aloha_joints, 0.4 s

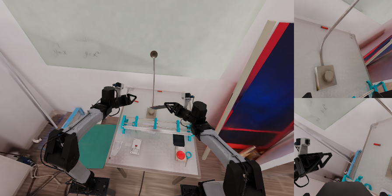R joints 13 83 54 15 -38 45, 402 -114 280, 61 77 -19, 37 -49 -79, 77. L joints -13 96 72 -3 29 -31, 465 123 251, 66 -63 -40, -29 -71 64, 69. Camera -64 -4 883, 65 3 -76, 7 -100 2
[-0.218, 1.675, 1.254, -0.052, 0.499, -0.549, 0.73, 0.219, 1.453, 0.949, 0.259, -0.660, 0.779, 0.82]

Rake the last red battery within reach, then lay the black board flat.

[-0.242, 1.933, 1.580, -0.351, 0.245, -0.219, 0.72, 0.215, 1.607, 1.182, -0.009, -0.418, 0.401, 0.68]
